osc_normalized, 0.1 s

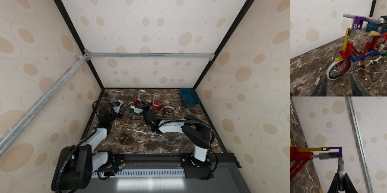R 368 81 240, 94 32 8, -1 -23 97, 11. L 349 222 190, 81 -55 -19, -57 -82 -9, 38. Camera -55 63 793, 65 -1 -76, -1 -100 1

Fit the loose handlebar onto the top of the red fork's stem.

[0.000, 0.000, -0.005, 0.000, 0.000, 0.000, 1.00, 0.000, 0.000, 0.000, 0.000, 0.000, 0.000, 0.17]
